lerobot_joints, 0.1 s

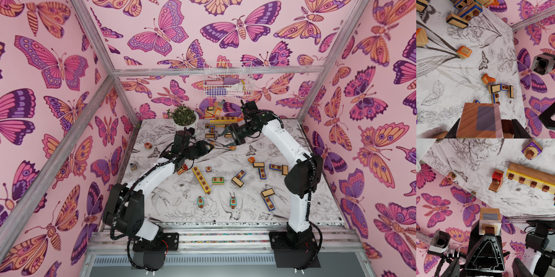R joints 24 116 118 -65 -46 89, 382 -8 249, -1 78 -62, -81 -36 -45, 49. L joints -23 87 60 -6 27 -46, 373 62 202, 50 -72 -48, -13 -61 78, 42. Camera -121 59 908, 62 1 -79, -1 -100 -2
{"right_j1.pos": 23.7, "right_j2.pos": 115.9, "right_j3.pos": 117.8, "right_j4.pos": -64.8, "right_j5.pos": -45.9, "right_j6.pos": 89.0, "right_grip.pos": 54, "left_j1.pos": -23.5, "left_j2.pos": 86.9, "left_j3.pos": 60.2, "left_j4.pos": -6.2, "left_j5.pos": 27.4, "left_j6.pos": -45.8, "left_grip.pos": 46}

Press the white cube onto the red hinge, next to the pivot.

{"right_j1.pos": 25.8, "right_j2.pos": 117.5, "right_j3.pos": 117.3, "right_j4.pos": -58.8, "right_j5.pos": -48.1, "right_j6.pos": 95.9, "right_grip.pos": 55, "left_j1.pos": -23.5, "left_j2.pos": 85.6, "left_j3.pos": 59.6, "left_j4.pos": -2.8, "left_j5.pos": 27.8, "left_j6.pos": -46.1, "left_grip.pos": 0}
